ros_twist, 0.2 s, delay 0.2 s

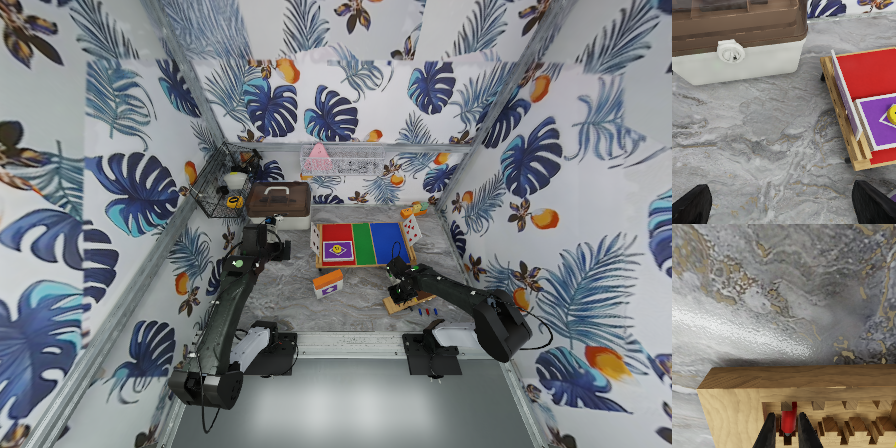R 166 -207 39, 2 2 -100, 30 -96 -1, 15. L 285 278 270, 73 -7 -68, -10 -100 0, 89. Camera -122 62 899, 63 0 -78, 0 -100 1

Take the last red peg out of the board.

right_twist: {linear: {x: -0.014, y: -0.005, z: -0.011}, angular: {x: -0.05, y: 0.06, z: 0.01}}
right_gripper: {position: 0.015}
left_twist: {linear: {x: 0.000, y: 0.000, z: 0.000}, angular: {x: 0.00, y: 0.00, z: 0.00}}
left_gripper: {position: 0.090}
